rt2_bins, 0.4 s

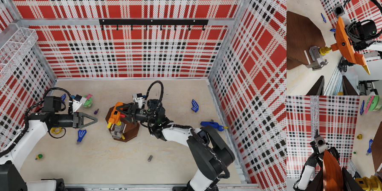R 313 43 239, 26 97 -2, 4 -3 -100, 29. L 264 149 229, 17 -94 -28, -44 -33 84, 29. Camera -124 -61 876, 64 -1 -77, -1 -100 1

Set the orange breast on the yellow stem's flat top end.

0 128 127 124 128 128 126 255 128 128 128 128 128 128 176
